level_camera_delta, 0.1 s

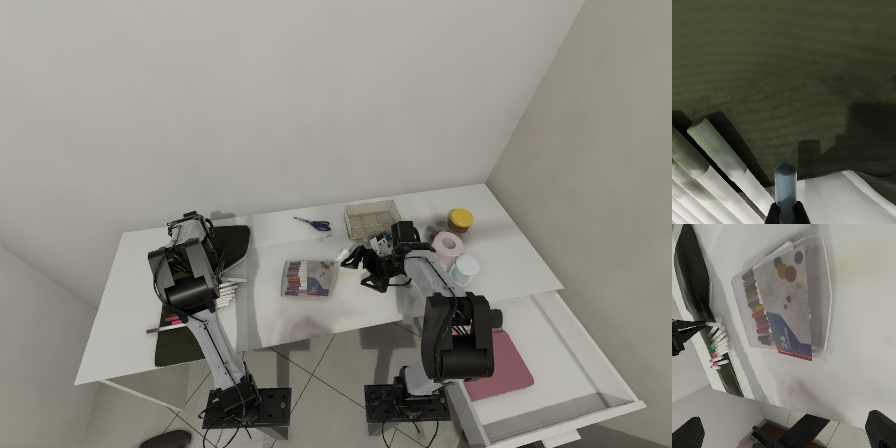R 68 745 433, -71 68 20, 64 74 -21, 93. L -369 846 475, 1 100 -3, 10 3 99, 8. Camera 883, 1 77 64, 100 -2 0

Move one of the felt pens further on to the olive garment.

R500500500500500500501 L500483502502500501496
